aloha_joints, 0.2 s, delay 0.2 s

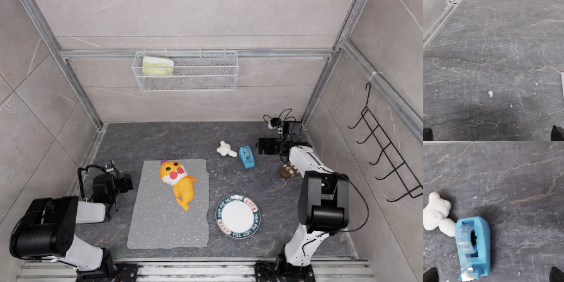R joints -5 101 71 -18 -19 -4, 475 -297 143, 66 27 -70, 17 -96 -20, 89. L joints 5 89 18 42 -9 -2, 362 359 64, 84 23 -48, 24 -97 -5, 94. Camera -125 -56 881, 65 0 -76, 0 -100 0
[0.080, 1.549, 0.310, 0.725, -0.165, -0.030, 1.00, -0.089, 1.765, 1.234, -0.309, -0.327, -0.071, 0.94]

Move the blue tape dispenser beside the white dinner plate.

[0.080, 1.549, 0.310, 0.725, -0.165, -0.030, 1.00, -0.106, 2.036, 1.581, -0.768, -0.550, -0.203, 0.91]
